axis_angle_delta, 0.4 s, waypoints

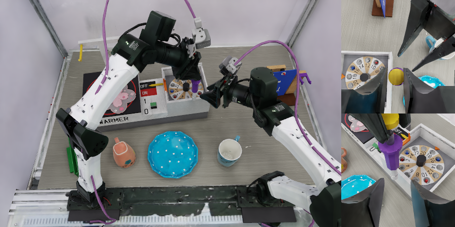R 290 -99 267, 56 80 -22, 81 -58 -5, 37. L 310 -64 340, 13 -85 -51, -99 -15 1, 22. Camera -193 7 938, 51 2 -86, -1 -100 -3

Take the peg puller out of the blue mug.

right position: 1.1 2.3 0.3; rotation: 0.23 -0.33 0.92 3.5; gripper: 3.8
left rotation: -0.65 -0.76 0.00 0.1; gripper: 0.0
